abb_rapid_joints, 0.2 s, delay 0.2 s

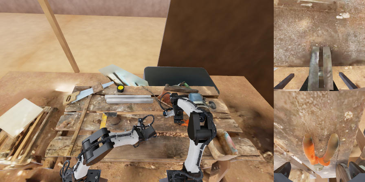R joints 3 120 90 -65 21 -76, 374 -354 52, -8 -37 -93, 98 -19 0, 94. L joints -62 120 77 -31 -26 -58, 270 -38 12, 50 -1 -86, -1 -100 1, 23. Camera -42 4 869, 65 -2 -76, 0 -100 3
T_ROB_R: MoveAbsJ [2.6,120.1,89.6,-65.3,21.4,-75.5], vmax, fine, tool0;
T_ROB_R: g_MoveTo 93.7;
T_ROB_L: MoveAbsJ [-61.8,120.2,76.9,-30.7,-26.0,-57.8], vmax, fine, tool0;
T_ROB_L: g_MoveTo 22.9;

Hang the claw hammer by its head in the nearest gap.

T_ROB_R: MoveAbsJ [1.5,121.2,86.7,-60.9,21.4,-76.4], vmax, fine, tool0;
T_ROB_L: MoveAbsJ [-61.7,121.0,78.5,-33.1,-26.0,-58.4], vmax, fine, tool0;
T_ROB_L: g_MoveTo 51.3;
